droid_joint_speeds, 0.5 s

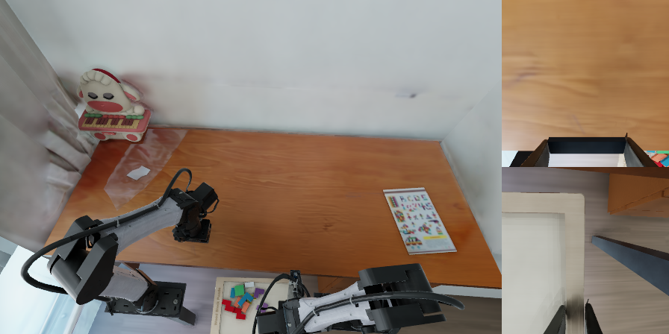R joints 100 91 33 -41 14 100, 9 -137 -17, 26 -10 -96, 2 -99 11, 14. L joints -33 84 48 -55 0 -32, 185 191 54, -1 1 -100, -2 -100 -1, 59. Camera -102 -1 906, 57 3 -82, 7 -100 1

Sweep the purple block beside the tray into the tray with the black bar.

[-0.09, -0.24, 0.21, -0.40, 0.00, -0.09, 1.00, 0.00, 0.00, 0.00, 0.00, 0.00, 0.00, 0.51]
